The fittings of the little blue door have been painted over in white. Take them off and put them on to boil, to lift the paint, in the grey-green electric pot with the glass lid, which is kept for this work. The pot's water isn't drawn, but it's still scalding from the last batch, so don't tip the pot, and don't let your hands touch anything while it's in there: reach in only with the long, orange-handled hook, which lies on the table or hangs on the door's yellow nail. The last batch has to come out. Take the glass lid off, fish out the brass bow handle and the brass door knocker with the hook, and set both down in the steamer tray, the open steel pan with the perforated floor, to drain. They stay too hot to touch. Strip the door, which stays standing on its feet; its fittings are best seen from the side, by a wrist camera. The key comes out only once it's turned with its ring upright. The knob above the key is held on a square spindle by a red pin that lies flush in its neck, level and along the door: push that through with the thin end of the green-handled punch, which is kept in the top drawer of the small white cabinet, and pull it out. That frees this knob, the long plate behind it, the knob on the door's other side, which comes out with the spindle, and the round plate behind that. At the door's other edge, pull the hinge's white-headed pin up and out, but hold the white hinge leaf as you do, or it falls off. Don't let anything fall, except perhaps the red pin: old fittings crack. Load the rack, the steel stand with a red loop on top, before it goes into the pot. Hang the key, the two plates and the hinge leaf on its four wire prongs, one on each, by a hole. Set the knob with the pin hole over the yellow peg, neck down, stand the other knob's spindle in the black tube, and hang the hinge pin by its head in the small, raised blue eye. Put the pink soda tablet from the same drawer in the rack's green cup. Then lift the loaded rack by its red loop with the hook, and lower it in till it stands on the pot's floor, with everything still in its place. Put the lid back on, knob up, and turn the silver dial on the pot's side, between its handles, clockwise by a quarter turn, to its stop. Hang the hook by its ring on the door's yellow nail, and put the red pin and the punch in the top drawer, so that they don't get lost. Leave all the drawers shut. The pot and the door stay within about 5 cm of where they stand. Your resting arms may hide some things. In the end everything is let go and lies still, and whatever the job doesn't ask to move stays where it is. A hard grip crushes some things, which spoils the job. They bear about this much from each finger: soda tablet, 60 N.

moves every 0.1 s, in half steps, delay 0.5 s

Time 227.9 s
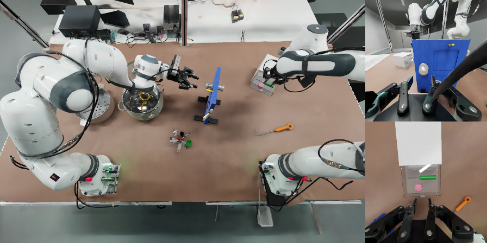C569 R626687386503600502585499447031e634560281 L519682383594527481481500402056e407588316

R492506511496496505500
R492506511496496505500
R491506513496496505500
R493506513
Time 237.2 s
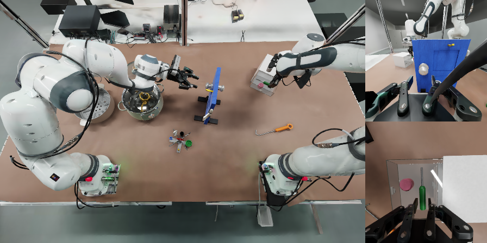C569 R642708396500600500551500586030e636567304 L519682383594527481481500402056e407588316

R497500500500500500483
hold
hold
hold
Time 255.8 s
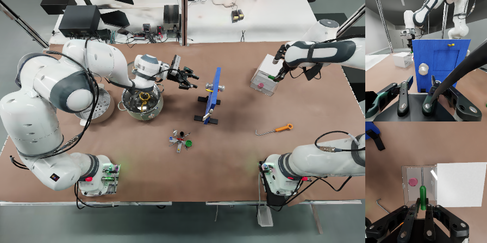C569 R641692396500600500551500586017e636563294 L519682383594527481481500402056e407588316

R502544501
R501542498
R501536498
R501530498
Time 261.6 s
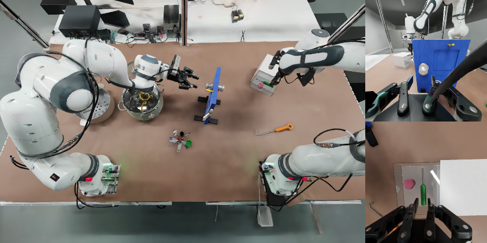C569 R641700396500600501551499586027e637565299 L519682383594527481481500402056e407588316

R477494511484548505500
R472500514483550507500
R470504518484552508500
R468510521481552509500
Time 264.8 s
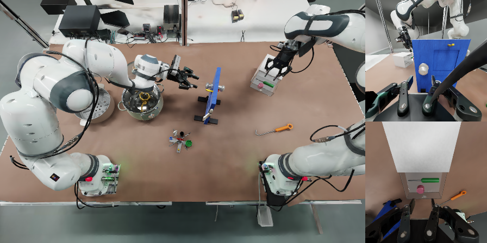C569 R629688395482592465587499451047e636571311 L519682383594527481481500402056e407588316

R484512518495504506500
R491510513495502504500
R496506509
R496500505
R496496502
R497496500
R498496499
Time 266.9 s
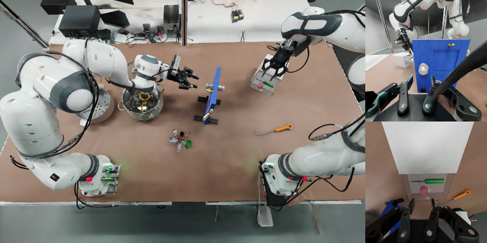C569 R626692396478590462586499450047e636574316 L519682383594527481481500402056e407588316

R498532499
R498532499
R498526499
R497526498
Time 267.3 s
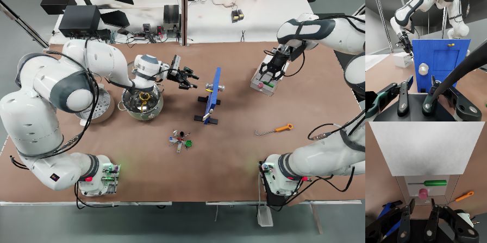C569 R625698394479590461586499449047e635576317 L519682383594527481481500402056e407588316

R497526498506498502500
R497524498506498502500
R498518499506498502500
R498514499504498501500
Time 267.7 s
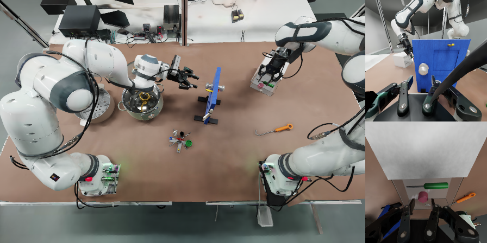C569 R625701394479590461586498449047e635577319 L519682383594527481481500402056e407588316

R498512499504496501500
R498510499504496501500
R498510499504496501500
R498510499504496501500
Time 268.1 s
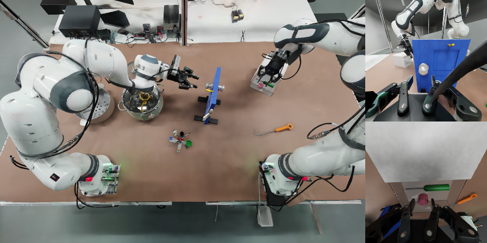C569 R625704394478590462585498448047e635577320 L519682383594527481481500402056e407588316

R498510499504498501500
R498510499504498501500
R500510497
R500508497
R500508497
R498508499
R498508499
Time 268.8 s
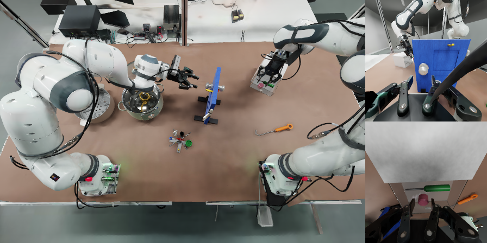C569 R625704394479590462585498448047e635577320 L519682383594527481481500402056e407588316

R500506497
R498504499
R498502499
hold
hold
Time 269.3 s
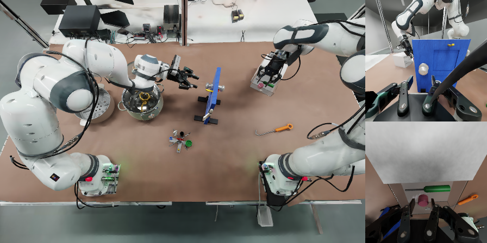C569 R625705395479590462585498448047e635577320 L519682383594527481481500402056e407588316

hold
hold
hold
hold
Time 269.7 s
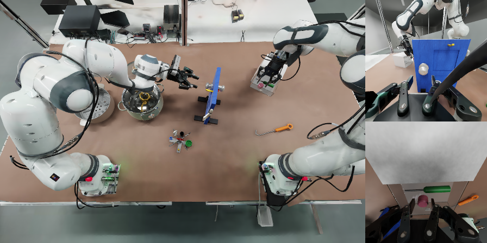C569 R625705395479590463586499448047e635577320 L519682383594527481481500402056e407588316

hold
hold
R501496498
R501496498
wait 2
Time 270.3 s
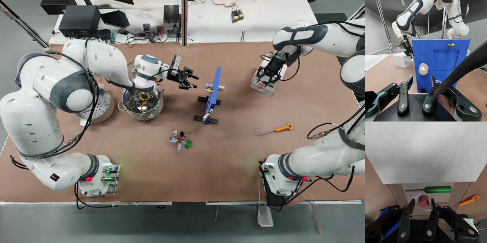C569 R625706394479590463586499449047e635577320 L519682383594527481481500402056e407588316

hold
hold
hold
hold
hold
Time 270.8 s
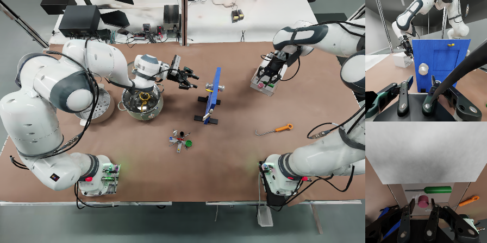C569 R625705395478590463586500449047e635577320 L519682383594527481481500402056e407588316

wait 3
R500502500500500500460
R500502500500500500460
R500502500500500500460
R500502500500500500468
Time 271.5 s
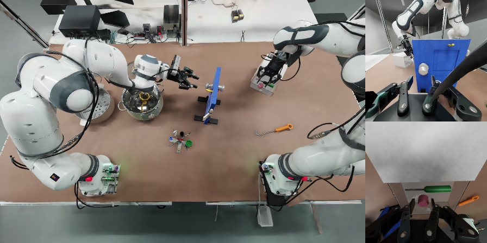C569 R625705394478590463586500449047e635577319 L519682383594527481481500402056e407588316

R500502500500500500468
R500502500500500500468
hold
hold
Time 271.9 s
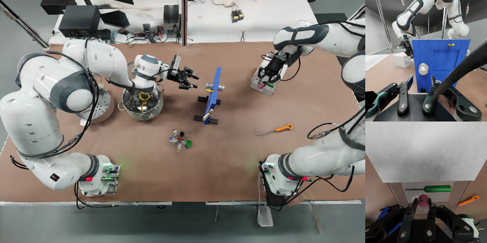C569 R625705394478590463586500449032e635577319 L519682383594527481481500402056e407588316

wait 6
R500486500
R500470500
R500440500
R500414500
R499398487
R501394478498504499490
R498420452500510497490
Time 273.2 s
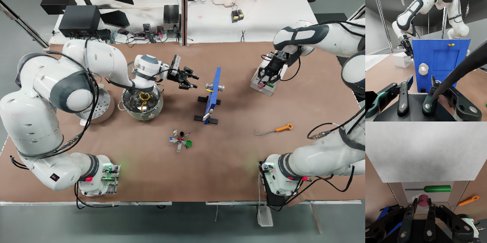C569 R625705394478590463586500449032e635576319 L519682383594527481481500402056e407588316

R494450424499516494490
R494476416496516495490
R484488409499520494490
R477492409501522496490
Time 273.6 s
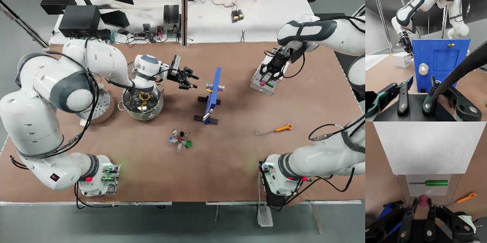C569 R624696394478591464586501449032e635573314 L519682383594527481481500402056e407588316

R478490432501518496490
R465486433502520497490
R454484434502522497490
R450486436502522497490
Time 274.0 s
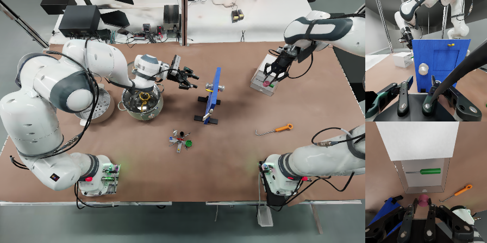C569 R624689386477591465584500445032e636568305 L519682383594527481481500402056e407588316

R440486432502522497490
R434484430502524497490
R430484430502524497490
R444482447504520498490
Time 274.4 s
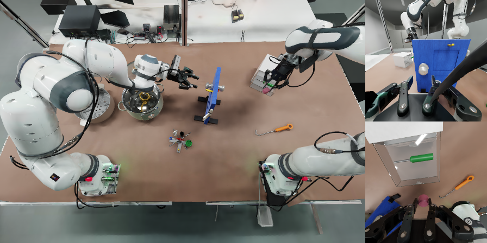C569 R621690374476591467579499439032e635564295 L519682383594527481481500402056e407588316

R443482449503520500490
R438482450503522500490
R427482444503524500490
R438482455501518498490
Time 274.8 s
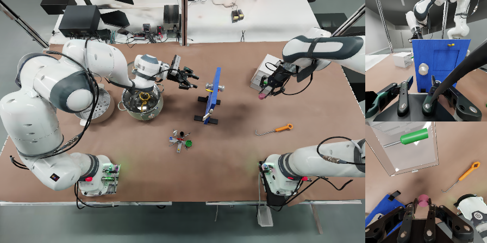C569 R613690364473592470573499432032e634561285 L519682383594527481481500402056e407588316

R434482455503518500490
R430480454503520500490
R423482449503524500490
R438482460503518500490
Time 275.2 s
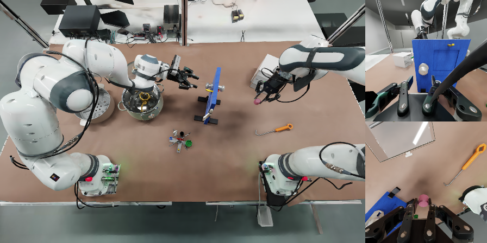C569 R604690356471592473566499425032e634560275 L519682383594527481481500402056e407588316

R436480456503518500490
R430478454502520501490
R422478448502522501490
R436478459502518501490
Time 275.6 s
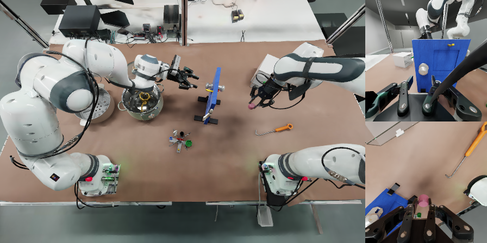C569 R595690348469592476560499420032e633559268 L519682383594527481481500402056e407588316

R433478456502518501490
R427478454502520501490
R417478447502522501490
R432478458502516501490
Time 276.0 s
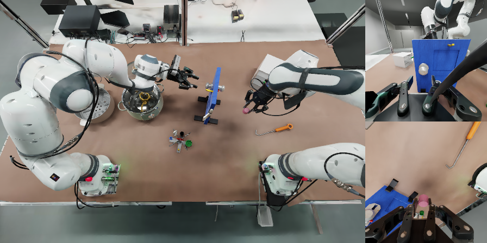C569 R586690341468592479553499415032e633560261 L519682383594527481481500402056e407588316

R430478454503516502490
R426476452503518502490
R417476445502522504490
R430476454500516503490
